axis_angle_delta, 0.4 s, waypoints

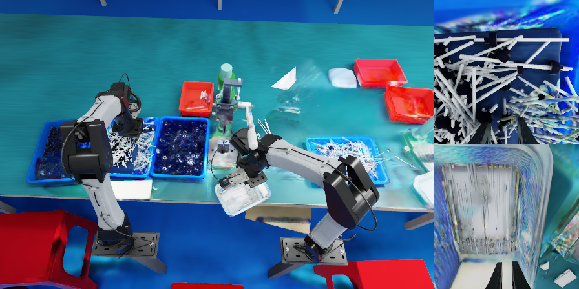R 217 -85 44, 3 13 -99, 87 49 9, 12. L 394 346 34, 12 -1 -99, -5 -100 0, 29. Camera -165 14 904, 52 1 -85, 3 -100 1

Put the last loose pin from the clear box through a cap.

right position: 0.1 0.1 -0.4; gripper: 1.1
left position: 0.0 -0.6 1.9; rotation: -0.47 -0.56 -0.68 2.1; gripper: 3.0
